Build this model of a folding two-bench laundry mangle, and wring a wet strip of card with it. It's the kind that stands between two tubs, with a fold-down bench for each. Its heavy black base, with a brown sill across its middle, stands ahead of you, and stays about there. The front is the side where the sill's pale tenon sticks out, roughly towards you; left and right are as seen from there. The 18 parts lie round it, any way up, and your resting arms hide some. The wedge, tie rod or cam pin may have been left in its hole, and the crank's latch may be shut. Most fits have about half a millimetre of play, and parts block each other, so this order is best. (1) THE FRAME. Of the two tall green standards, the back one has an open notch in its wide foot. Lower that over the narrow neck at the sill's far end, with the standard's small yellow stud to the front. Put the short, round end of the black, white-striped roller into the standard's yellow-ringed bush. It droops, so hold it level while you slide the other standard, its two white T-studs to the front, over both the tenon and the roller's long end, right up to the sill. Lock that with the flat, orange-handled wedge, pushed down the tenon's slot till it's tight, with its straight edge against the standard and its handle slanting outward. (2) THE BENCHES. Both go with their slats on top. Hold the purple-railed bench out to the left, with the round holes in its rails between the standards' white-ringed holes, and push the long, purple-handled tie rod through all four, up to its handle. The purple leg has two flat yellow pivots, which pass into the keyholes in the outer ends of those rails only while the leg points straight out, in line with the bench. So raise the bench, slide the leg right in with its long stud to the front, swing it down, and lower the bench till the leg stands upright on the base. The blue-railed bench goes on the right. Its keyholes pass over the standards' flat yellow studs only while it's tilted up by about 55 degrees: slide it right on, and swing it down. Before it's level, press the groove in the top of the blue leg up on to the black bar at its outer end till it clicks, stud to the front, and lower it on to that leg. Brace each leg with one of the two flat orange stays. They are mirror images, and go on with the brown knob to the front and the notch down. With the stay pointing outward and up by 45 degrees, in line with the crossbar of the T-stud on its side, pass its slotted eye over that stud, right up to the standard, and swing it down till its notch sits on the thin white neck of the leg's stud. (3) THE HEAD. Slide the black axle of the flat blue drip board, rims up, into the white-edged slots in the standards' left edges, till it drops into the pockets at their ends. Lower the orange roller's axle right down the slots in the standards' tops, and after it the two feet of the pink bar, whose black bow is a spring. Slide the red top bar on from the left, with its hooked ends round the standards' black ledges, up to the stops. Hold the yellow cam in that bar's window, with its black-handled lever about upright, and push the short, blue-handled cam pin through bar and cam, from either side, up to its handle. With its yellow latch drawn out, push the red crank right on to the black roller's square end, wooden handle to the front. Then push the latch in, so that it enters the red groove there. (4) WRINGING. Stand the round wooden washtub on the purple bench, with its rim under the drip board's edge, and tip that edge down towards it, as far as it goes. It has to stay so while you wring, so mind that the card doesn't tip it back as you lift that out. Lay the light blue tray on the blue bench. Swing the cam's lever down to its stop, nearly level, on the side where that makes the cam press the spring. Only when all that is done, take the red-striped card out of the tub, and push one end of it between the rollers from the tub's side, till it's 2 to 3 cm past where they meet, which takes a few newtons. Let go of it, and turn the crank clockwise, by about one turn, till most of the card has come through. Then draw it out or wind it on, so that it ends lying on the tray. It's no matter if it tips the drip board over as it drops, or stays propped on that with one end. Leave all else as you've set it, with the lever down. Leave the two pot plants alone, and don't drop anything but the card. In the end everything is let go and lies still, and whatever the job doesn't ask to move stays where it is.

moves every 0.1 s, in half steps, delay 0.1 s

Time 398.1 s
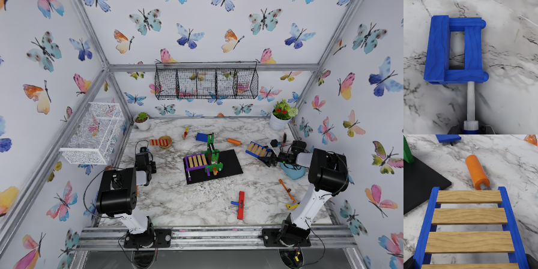C551 R586709386423538551556502583083 L420718373477569568597510523022

hold
L500498500500500500477
L500498500500500500477
L500498500500500500490
L500500500500500500490
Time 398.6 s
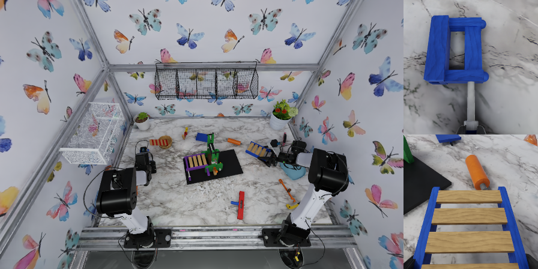C551 R586709386423538551556502583083 L420718373477569568597510523010

L500500500500500500490
L500490500
L498480500
L498466498
L500454498
L498440502
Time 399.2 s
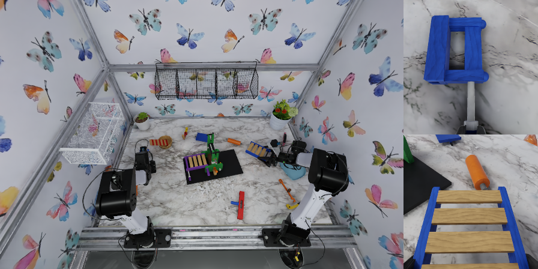C551 R586709386423538551556502583083 L420717373477571567597511522010

L498436502
L498456500
L498476496
L498494494
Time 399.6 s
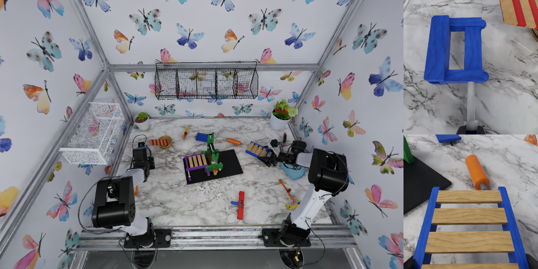C551 R586709386423538551556502583083 L420708374477569568597510523010

L498496496
L498490500
L498488502
L498488502
